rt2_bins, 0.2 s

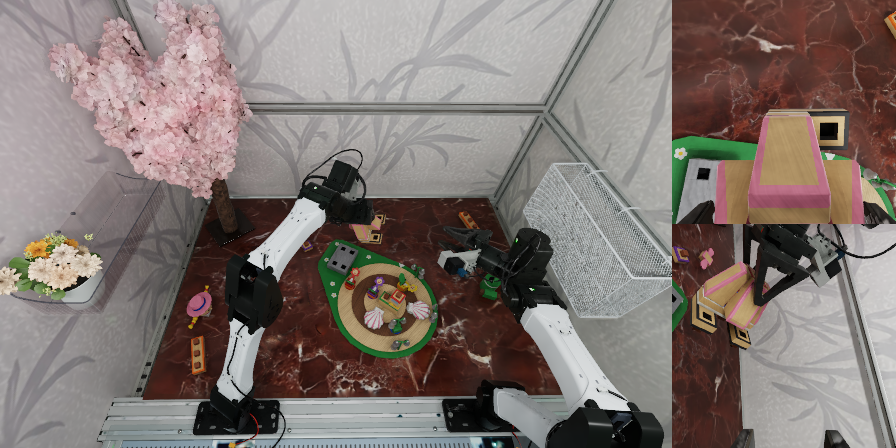R 333 -205 285, 72 68 -17, 34 -12 93, 36. L 467 -8 211, 44 -47 -76, -33 -88 35, 72. Camera -128 68 882, 64 -1 -77, -1 -100 0

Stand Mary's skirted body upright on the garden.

0 131 125 128 127 132 120 156 126 144 111 159 140 114 166
